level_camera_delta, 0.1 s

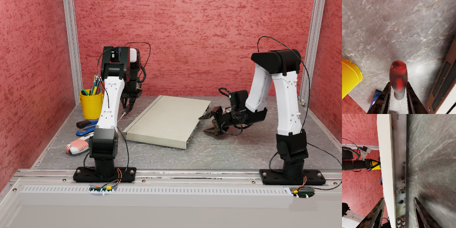R 133 610 1286, -78 40 49, 38 91 -14, 53. L -197 602 1448, -15 99 7, 94 16 -29, 29. Camera 651, 0 40 92, 100 0 0

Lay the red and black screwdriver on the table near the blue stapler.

R495498501501498502499 L494520496496499502484
